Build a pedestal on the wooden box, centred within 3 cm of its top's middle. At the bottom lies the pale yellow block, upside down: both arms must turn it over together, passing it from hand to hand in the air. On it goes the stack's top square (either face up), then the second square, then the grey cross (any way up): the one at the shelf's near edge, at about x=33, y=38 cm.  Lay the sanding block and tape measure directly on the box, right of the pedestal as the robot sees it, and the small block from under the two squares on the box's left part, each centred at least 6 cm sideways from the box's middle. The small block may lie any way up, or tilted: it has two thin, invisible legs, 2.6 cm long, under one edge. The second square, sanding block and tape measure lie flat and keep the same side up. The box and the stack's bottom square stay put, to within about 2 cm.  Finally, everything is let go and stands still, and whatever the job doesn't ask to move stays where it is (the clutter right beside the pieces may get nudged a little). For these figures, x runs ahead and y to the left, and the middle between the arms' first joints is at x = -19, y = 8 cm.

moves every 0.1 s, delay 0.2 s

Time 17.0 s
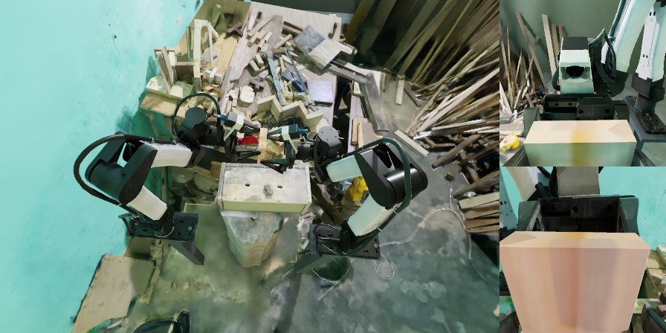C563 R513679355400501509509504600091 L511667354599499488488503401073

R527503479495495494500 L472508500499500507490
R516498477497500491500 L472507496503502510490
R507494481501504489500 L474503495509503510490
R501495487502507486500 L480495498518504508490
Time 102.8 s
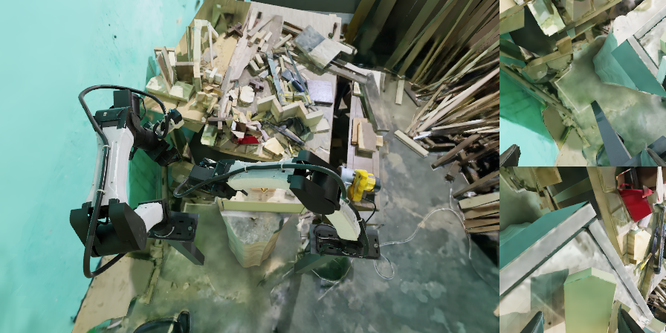C563 R491713345514583554555448565054 L440681355530591529570500428090

R508417503498504519538
R520426502495506522538
R533445500494506519518
R540464497493505516500
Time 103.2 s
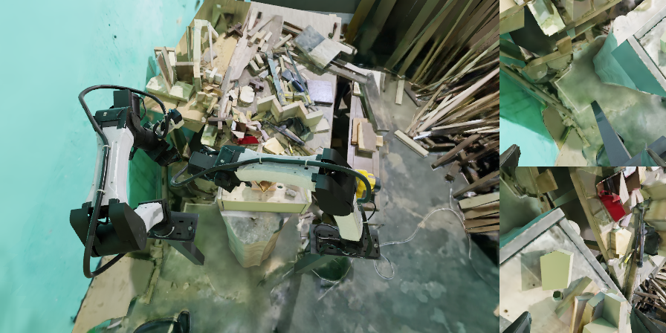C563 R492692345508584554560453565083 L440681355530591529570500428090

R540481494492504512500
R539488494491503511500
R538488494492502513500
R538487494493502513500
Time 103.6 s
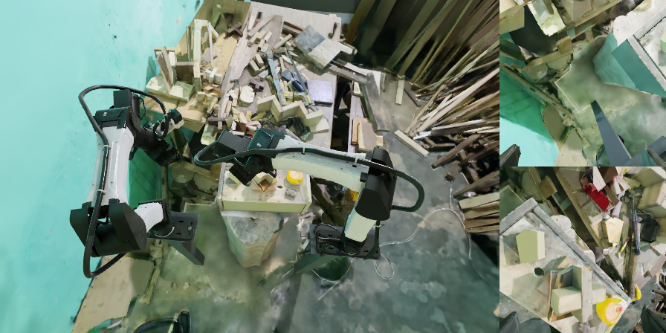C563 R506681345501587549570464562091 L440681355530591529570500428090

R538487493493502513500
R537488494494501514500
R536490494494501513500
R536489493494500513500
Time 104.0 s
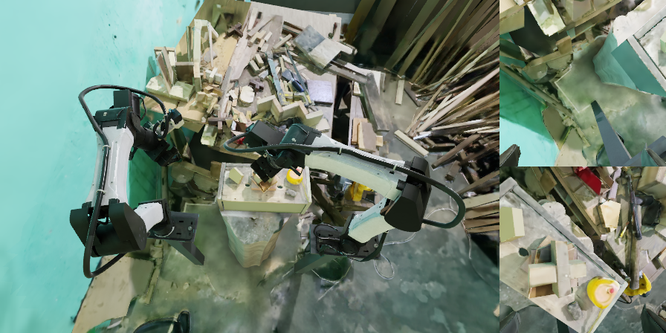C563 R521679345495590544576475560091 L440681355530591529570500428090

R535489493493500513500
R534490492493499513500
R531492490494498512500
R526493489495497510500
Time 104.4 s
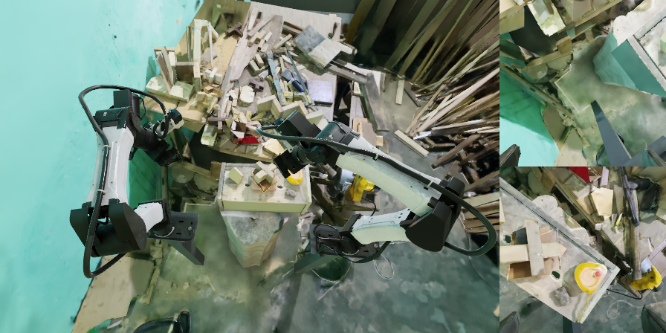C563 R535677345489591540582486555091 L440681355530591529570500428090

R520494490495496509500
R515494491496496508500
R508495492497495507500
R506495492498495506500
